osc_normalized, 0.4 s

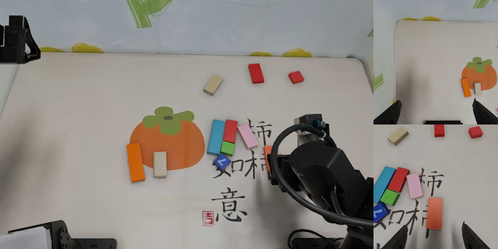R 192 -181 83, 68 7 -73, 8 -100 -3, 68. L 275 319 310, 43 -3 -90, -2 -100 2, 92. Camera -3 45 619, 45 -1 -89, 0 -100 2

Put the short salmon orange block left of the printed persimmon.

[0.038, 0.029, -0.131, 0.006, -0.007, 0.005, -0.46, 0.000, 0.000, 0.000, 0.000, 0.000, 0.000, -1.00]
